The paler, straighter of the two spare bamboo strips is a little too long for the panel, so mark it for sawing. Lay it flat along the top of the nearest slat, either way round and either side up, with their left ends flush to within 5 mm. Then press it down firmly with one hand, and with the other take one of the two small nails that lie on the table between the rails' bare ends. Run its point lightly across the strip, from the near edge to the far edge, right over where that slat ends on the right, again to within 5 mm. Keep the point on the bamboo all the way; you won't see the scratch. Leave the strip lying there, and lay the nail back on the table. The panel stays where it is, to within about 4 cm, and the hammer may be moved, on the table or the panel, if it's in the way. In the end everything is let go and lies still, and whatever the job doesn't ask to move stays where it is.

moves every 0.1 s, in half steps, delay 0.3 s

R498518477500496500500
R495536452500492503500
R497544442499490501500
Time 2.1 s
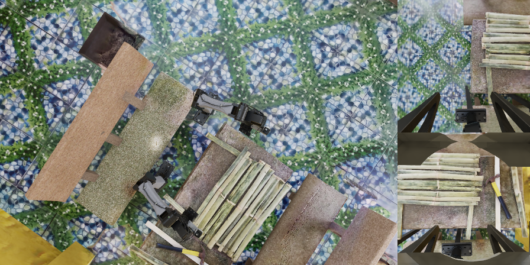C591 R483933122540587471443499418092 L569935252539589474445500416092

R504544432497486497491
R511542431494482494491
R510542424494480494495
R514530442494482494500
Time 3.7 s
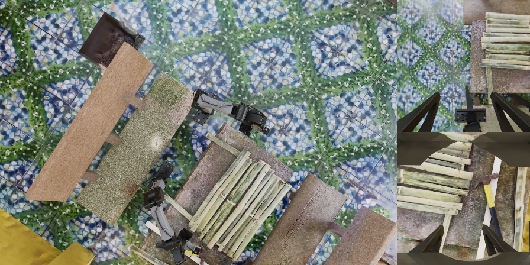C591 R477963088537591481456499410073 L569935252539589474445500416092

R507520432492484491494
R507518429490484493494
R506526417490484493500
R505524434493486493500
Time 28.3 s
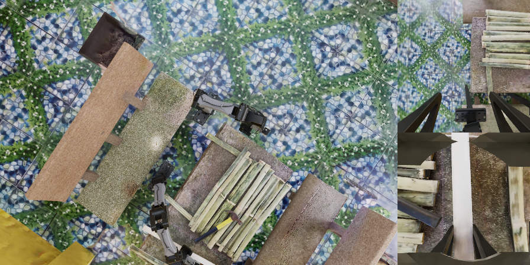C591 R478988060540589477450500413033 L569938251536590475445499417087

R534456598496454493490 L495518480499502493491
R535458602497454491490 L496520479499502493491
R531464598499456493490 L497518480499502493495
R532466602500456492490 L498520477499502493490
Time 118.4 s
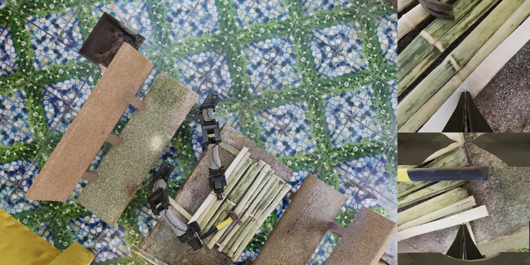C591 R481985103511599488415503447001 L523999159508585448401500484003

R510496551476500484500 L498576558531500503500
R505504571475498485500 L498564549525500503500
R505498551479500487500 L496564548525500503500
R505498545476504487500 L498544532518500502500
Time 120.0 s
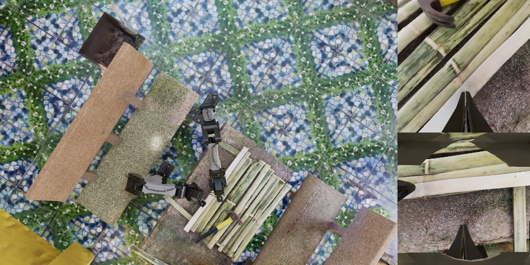C591 R487993150532590470432499426001 L523995158508586450401500484003

R506544477490518484500 L555456597504474501500
R505536479490514487500 L558480611510472502500
R505524479490512487500 L555490614513472502500
R506510480490512487500 L555488611511472500500
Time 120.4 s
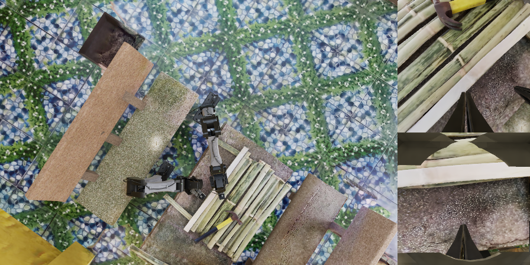C591 R487999156535588467434498425001 L525985164509585449402498479003

R505510482492510489500 L553484610510472499500
R497514483492510491500 L553482610510472499500
R495518483493510493500 L553482610508472500500
R495512483493510493500 L538488585508478500500
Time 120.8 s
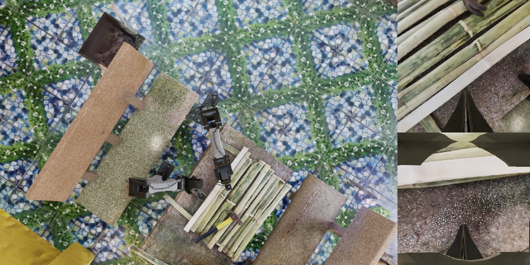C591 R488999155536587466433499426001 L533985178514588454406497467003

R495506483493510493500 L537492587508478500500
R493502484492510494500 L535494591511478500500
R490504484493510496500 L543494608513474502500
R490504484493510496524 L548488615511472500500
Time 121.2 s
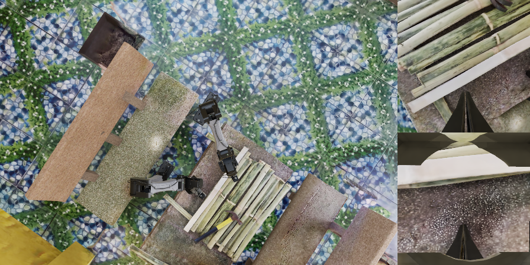C591 R489999155537586466432499426001 L540983189519588457410497456003

R489504483493510496524 L545490615511474500500
R490504484493510496516 L538494611513476502500
R490504484493510496500 L524498588513484502500
R490504484493510496500 L517500578511486503500
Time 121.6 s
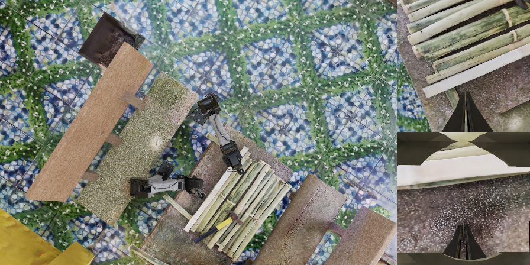C591 R489999155537586465432500426015 L547981200523589461417497445003

R490504484493510496500 L512500572510490502500
R490504484493510496500 L510498571510490502500
R490504484493510496500 L507496565510492502500
R490502487494508497500 L502498557510496502500
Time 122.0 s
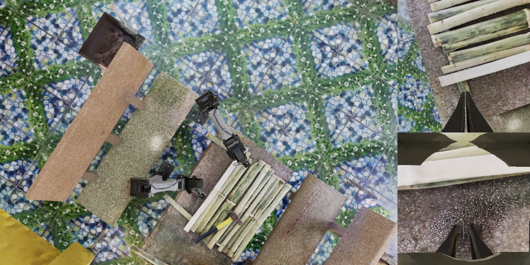C591 R489999155537586465432500426023 L553981210526590466423498436003

R489502491496506499500 L501500552510496502500
R489502494 L498500549508498500500
R489502497 L498498549507498502500
R490502498 L498498549507498502500
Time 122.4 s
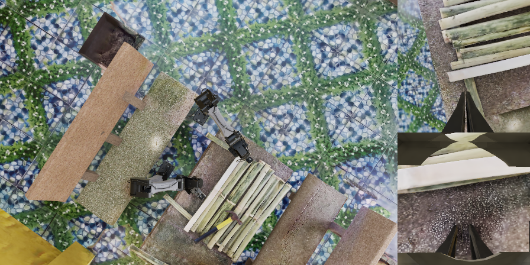C591 R489999154538584462430500428023 L556980215527591468427498432003

R490502498 L496498548507498502500
R490502498 L492500541507500502500
R490502498 L488502534507500502500
R490502498 L488502531507502502500
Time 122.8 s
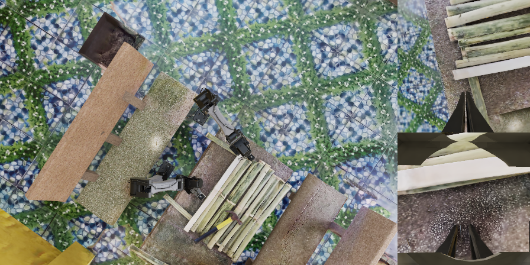C591 R489999153538584461429500429023 L558980218528591470428499430003

R490502498 L487500529506502503500
R490502498 L487500529506500503500
R490502498 L487500529506500503500
R492502500 L488500531507500502500
R494502500 L487500529506500503500
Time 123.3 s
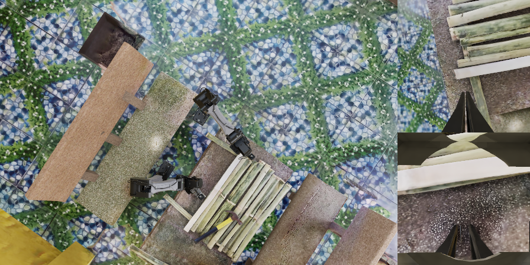C591 R489999153538584461429500429023 L558980219529591470429499430003

R494502500 L487500529506500503500
R494502500 L488500528
R494502500 L488500528
R494502500 L488500528
R494502500 L488500528
R494502500 L488500528
R494502500 L490500524
R494502500 L493500518
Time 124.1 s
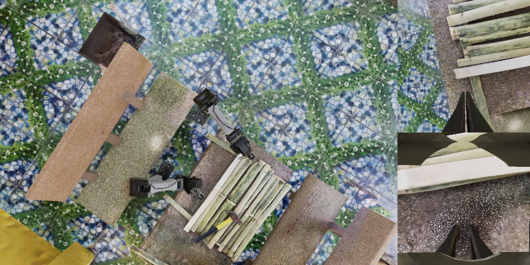C591 R488999153539584461429500429023 L558980219528591471429499430003

R494502500 L496502510
R496502499 L499502504
hold
hold
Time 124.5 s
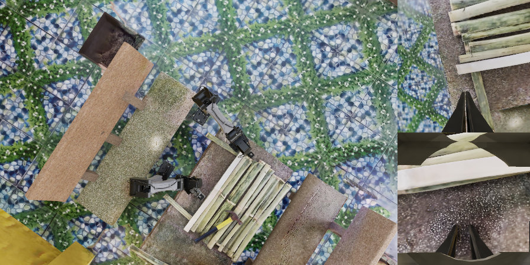C591 R488999153539584461429500429023 L557980222528592472429500430003

hold
R497480500
R497458500
R501428501
R514400500
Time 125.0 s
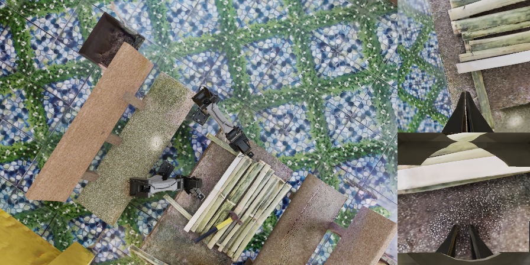C591 R488999153538584461429499429023 L556980223527592473429500430003

R518384499
R510384502
R501422501
R499456501
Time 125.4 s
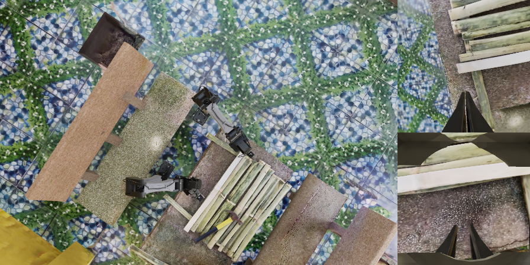C591 R487998153537584461429498429023 L557980223527592473429500430003

R499484501
R504484501
R514480500
R517480500500500492500
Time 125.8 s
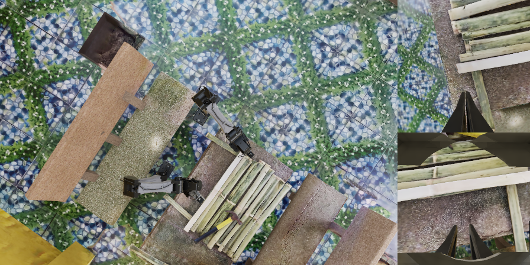C591 R487988153536585461429498429023 L557980223527592473429500430003

R520478500500500492500
R520478500500500492500
R520478500500500492500
R520478500500500492500
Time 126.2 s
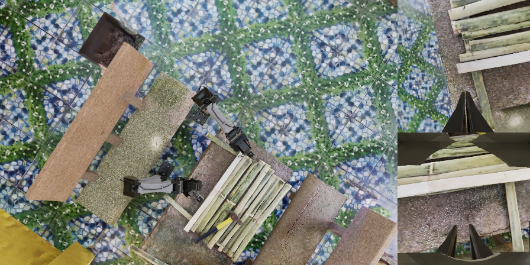C591 R485988153534586461429496429023 L557980223527592473429500430003

R521478502500500492500
R520478500500500492500
R518480502500500492500
R518482502500500492500
R517482500500500492500
R517482500500498492500
R517482500499498493500
R517482500499498493500
R518482502500498492500
R518482502500498492500
R517482500500498492500
R517482500499498493500
R517482500499498493500
R518482502500498492500
R517482500500498492500
R508484473503498497500
R497484445506498500500
R497484445508494500500
R499484448510484502494
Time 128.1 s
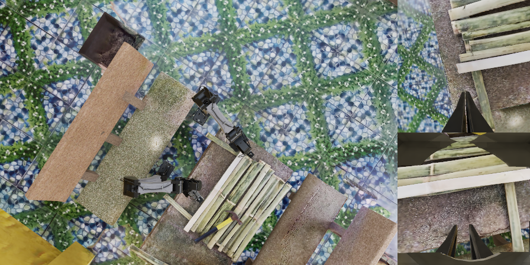C591 R485988153534586461429496430023 L557980223527592473429500430003

R502486448513478502494
R500486436513478502500
R509488458510476502500
R512490461510472502500
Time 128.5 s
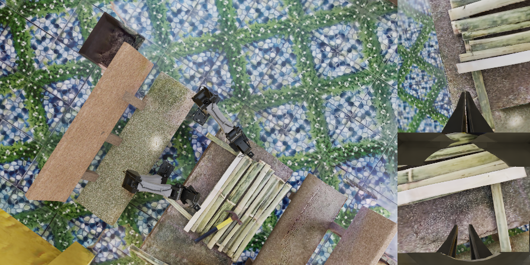C591 R480988142527588462424496436020 L557980223527592473429500430003

R509490452510472502500
R500490431511478503500
R508490451508478500500
R511490451508476500492
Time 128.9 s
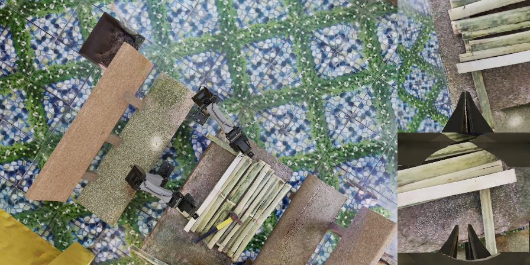C591 R476988132524592468424497435018 L557980223527592473429500430003

R507490446510476499492
R498492426513480502495
R504492446508482500500
R505494448508478500500
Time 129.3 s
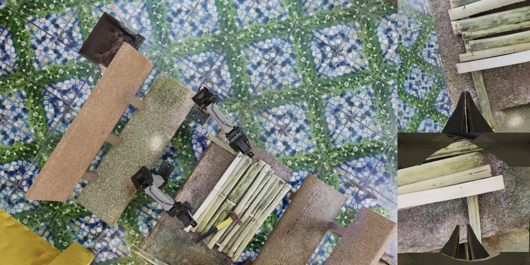C591 R472988122520594473426496433013 L557980223527592473429500430003

R502494442508480500500
R494496422513484502500
R501496441507484499500
R501498446508482500500
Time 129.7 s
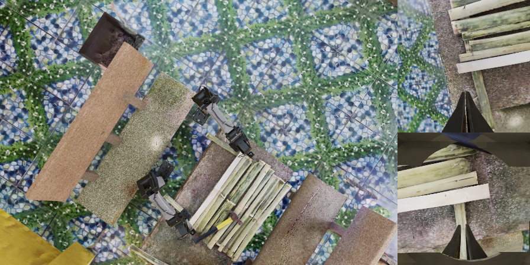C591 R469988112516596478427497432010 L557980223527592473429500430003

R497500445511482500500
R491500425514484503500
R498502443511486500500
R501518452511486500491
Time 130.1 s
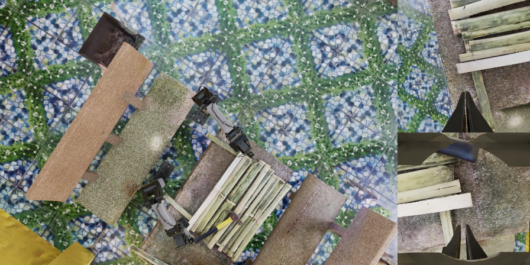C591 R465988101512598482428496430010 L557980223527592473429500430003

R505532459511486500491
R506534458511488500500
R512542469509490497500
R519540482504490496500
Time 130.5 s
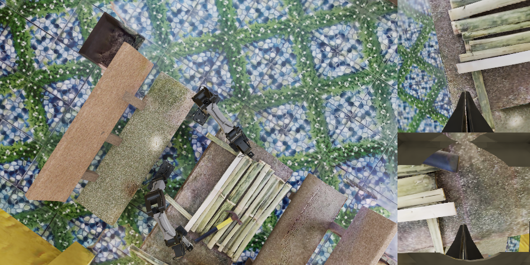C591 R463988090509599486430497429001 L557980223527592473429500430003

R521540485500490494500
R521534485500492494500
R527534493499492493500
R528532500500492494500
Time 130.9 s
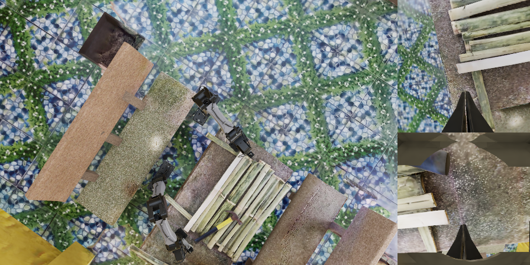C591 R462994087507599491431499428000 L557980223527592473429500430003

R531532506500492494500
R530526502500494494500
R532522505499494493500
R531518506499494493500
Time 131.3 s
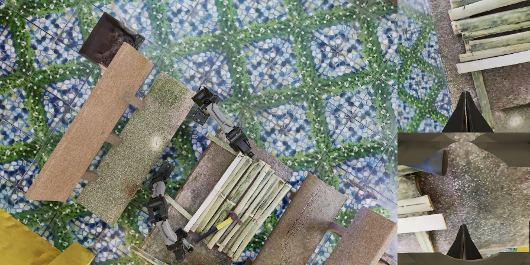C591 R462996087507599492431499428000 L557980223527592473429500430003

R531516509499496493500
R530512505499496493500
R527506499496498493500
R524504496496498493500
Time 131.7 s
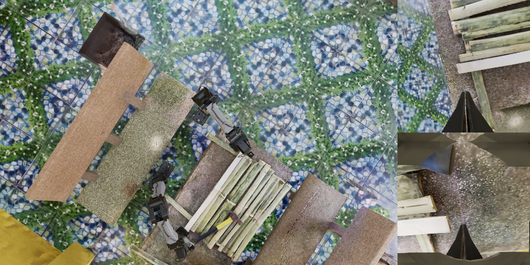C591 R464998088507599493432499427000 L557980223527592473429500430003

R521504496496498493500
R521504496496498493500
R521504496496496493500
R521502496496496493500
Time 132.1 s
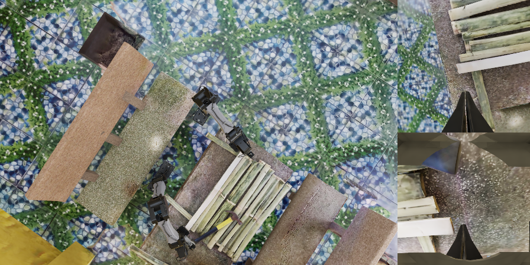C591 R464999089507600493432500427000 L557980223527592473429500430003

R523502495496496493500
R523502495496496493500
R521502496496496493500
R521502496496496493500
R521502496496496493500
R521502496496496493500
R523500495496496493500
R518500496497498494500
R514500495499498493500
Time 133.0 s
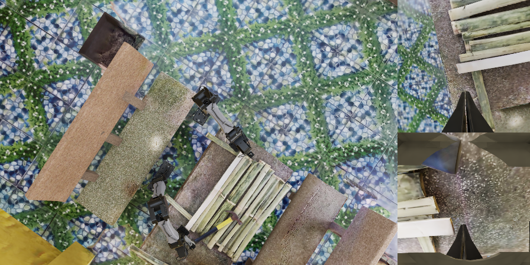C591 R465999089507600493432499427000 L557980223527592473429500430003

R511500497
R511500497
R510500499
R510500499
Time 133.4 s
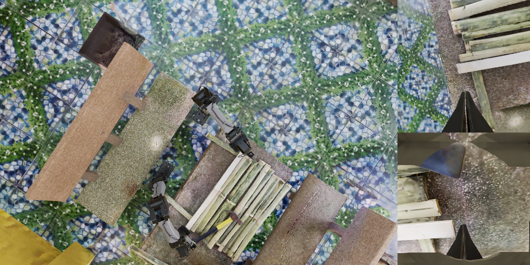C591 R466999089508599492433499426000 L557980223527592473429500430003

R510500499
R510500499
R510500499
R510500499
R507500499
R504500499
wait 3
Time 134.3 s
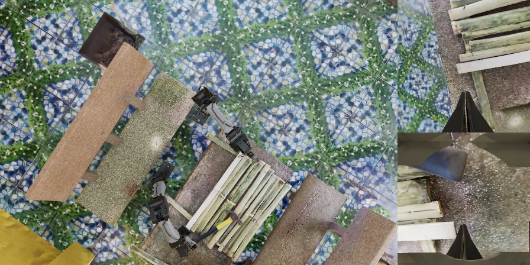C591 R467999089510599492433500426000 L557980223527592473429500430003

hold
R501500501
R504500504
R506500506
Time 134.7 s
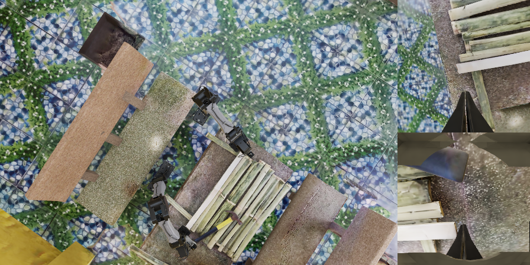C591 R467999089510599492433501426000 L557980223527592473429500430003

R506500509
R507500510
R505500511
R504500510
R503500509
R503498509
R501496507
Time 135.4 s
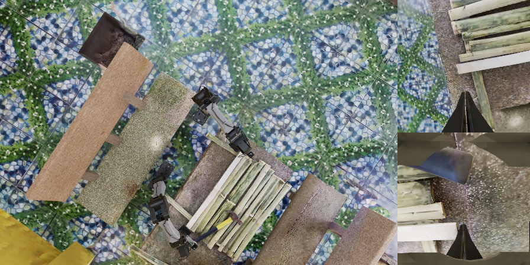C591 R468999089511599492434501425000 L557980223527592473429500430003

R500496508
R500496508
R500496508
R500496508
R500496508
R501496507
R500496506
R500496503
R499498504
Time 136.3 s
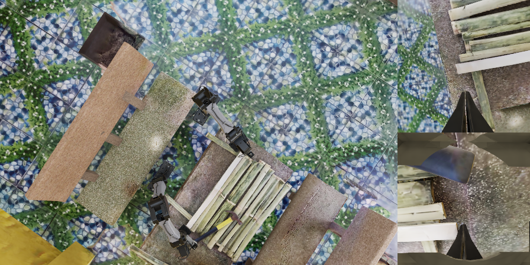C591 R468999090511599492433501425000 L557980223527592473429500430003

R499498504
R499498504
R499496501
R499496501
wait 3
R489482491 L488502479499508499500
R478468480 L475504454499514499500
R475442491497500500514 L467506434497518497500
R476418507497500500506 L462510423496520499500
R477418519 L473506432496514499500
R492440544496498496500 L477498430494512497500
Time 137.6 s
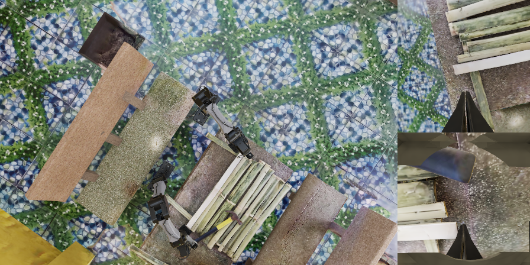C591 R468998089511599491433501426001 L555980220527592471426500433003

R506472564496498493505 L479494426493512496500
R516496582497498491505 L477488419492514494500
R526508584496500487506 L479488418490514493500
R533508574492502486505 L479488418490514493500
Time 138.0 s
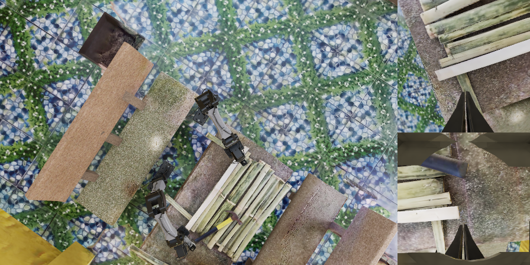C591 R466987092513598487432499426003 L548984212522592469419500442003

R534506561488506481500 L479490420492514494500
R539502557485506481505 L477490416492514494500
R543502556486508480505 L476490415492514494500
R542502554485508481500 L474490416492514494500
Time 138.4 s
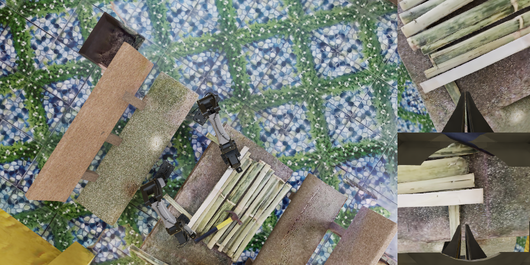C591 R468988110516598487434501425009 L543984201519592465413499450003

R540504553485510481505 L473490418492514494500
R537504553485512481505 L473492418492516494500
R535502550485514484500 L472492419492516494500
R533500549483514483505 L470494417492516494500
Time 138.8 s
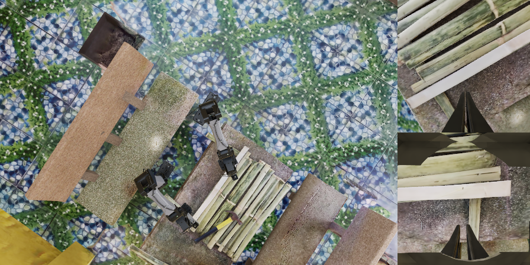C591 R474990123524595483435502424014 L538985191517591462409499458003

R535500547482516484505 L467494417492518494500
R533502546482518484500 L467494417492520494500
R536500546482520484505 L467494417492520494500
R535500544482522481505 L466496416492522494500
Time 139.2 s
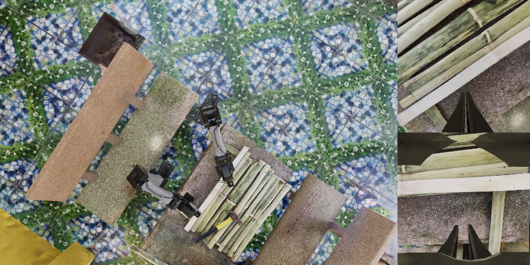C591 R479991137532593479437504423021 L534986181514590458406499465003

R536498540482522481500 L463496419492520497500
R527494513485524484500 L471496439493516498500
R524504499485524484500 L474506447494514497500
R521514493486522486500 L475512452494514497500
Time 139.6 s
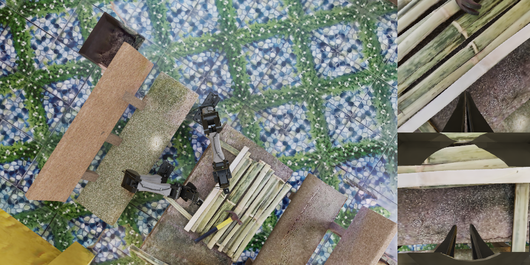C591 R483994151536590475438503421026 L530987171512589455404500473003

R521524499486518488500 L474518447493514498500
R523518498487514490500 L475516452494514500500
R523514486490514490500 L481512460494510500500
R519512479490512490500 L484510466493508498500
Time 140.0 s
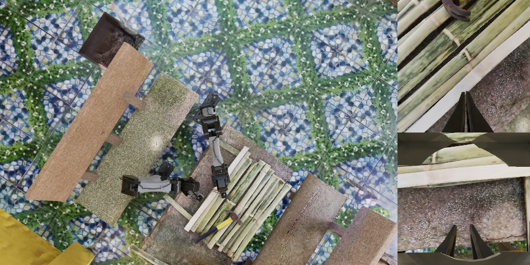C591 R485996156539587470435503424026 L527989165511588454402501478003

R516514479490510493500 L485510473493506498500
R514514480490508496500 L485516476494506500500
R514514480490508496500 L485524481497506500500
R514514483490506496500 L486532488
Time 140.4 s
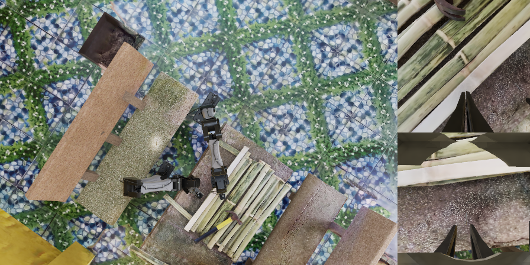C591 R486999158540586468433504426026 L526992163510588453402501481003

R513512482492506494500 L486536491503506500500
R513504482492506494500 L485532493503506500500
R514498483492506494500 L485524493
R514496483490506496500 L486520494
